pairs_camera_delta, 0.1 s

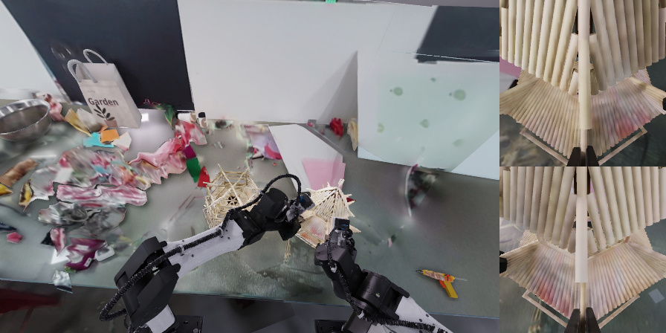R 240 220 687, 10 -31 94, 99 12 -7, 5. L 165 172 725, 79 12 60, 36 71 -61, 5. Camera 849, 2 -64 -77

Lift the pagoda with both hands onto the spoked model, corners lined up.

R: position x=-4 y=-51 z=-57 rotation rx=+1.2 ry=-3.6 rz=-4.8 grip=-5 | L: position x=-11 y=-45 z=-64 rotation rx=+0.8 ry=-3.7 rz=-4.0 grip=-5
